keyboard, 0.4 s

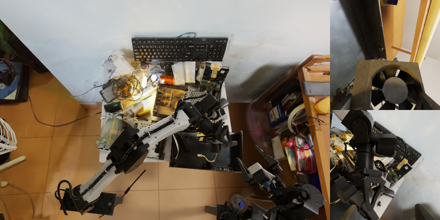R 281 668 127, -47 15 87, 71 -52 47, 67. L 242 812 202, 70 53 -49, 52 -84 -17, 74. Camera 926, 2 92 39, 100 -2 0

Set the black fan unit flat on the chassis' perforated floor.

R> a14 f18 i7 q4 l5 x1 L> a9 r12 w1 k16 q5 j3 x41
